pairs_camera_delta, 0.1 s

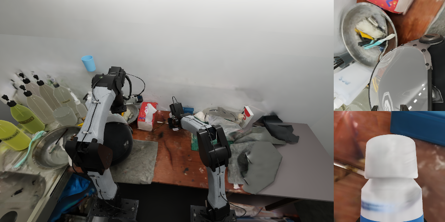R 51 78 972, -10 13 99, 98 -16 12, 48. L -236 -13 739, -17 35 92, 26 92 -30, 22. Camera 837, 3 -68 -73

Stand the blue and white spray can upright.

R: position x=+40 y=+24 z=-4 rotation rx=-1.7 ry=+8.2 rz=+10.1 grip=-44 | L: position x=+28 y=+4 z=+31 rotation rx=-1.5 ry=+1.8 rz=+0.9 grip=+1
